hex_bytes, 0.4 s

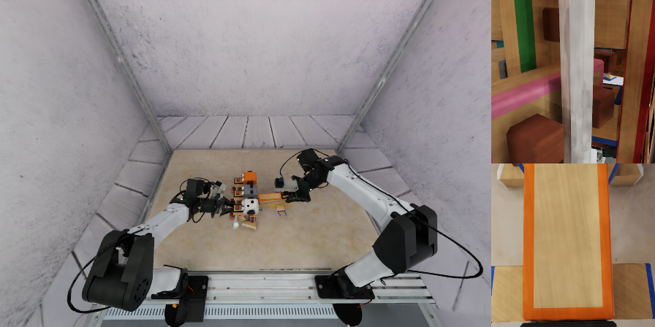R 179 614 338, -45 89 0, 0 0 100, 31. L -45 630 302, 94 34 9, 34 -94 1, 9. Camera 784, 0 76 65, 100 0 0

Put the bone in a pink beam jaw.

8008008007FE7FF809FFF8017FE802800800800FFF
